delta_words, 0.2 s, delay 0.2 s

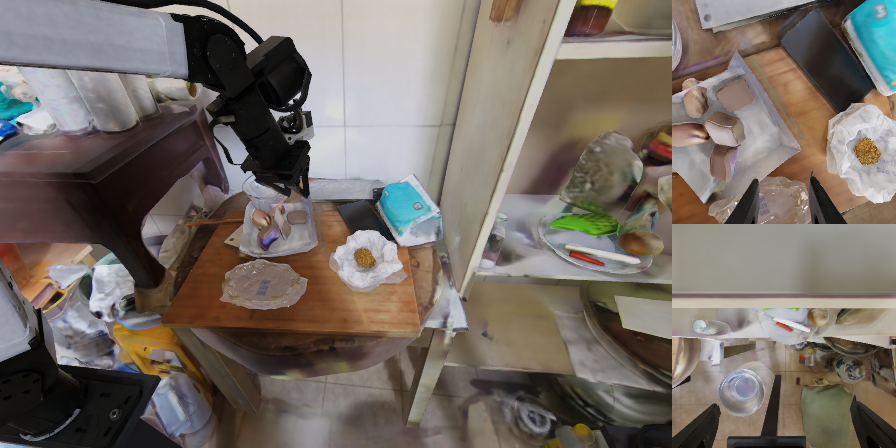R 482 110 311, 6 88 46, 99 0 -12, 92. L -88 272 432, 24 93 27, 91 -12 -40, 32. Camera 418, -4 63 77, 100 6 0

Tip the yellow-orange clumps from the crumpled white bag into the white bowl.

R right 0 L right 22 down 6 near 53 tipnear 4 ccw 2 tipright 11 open 1
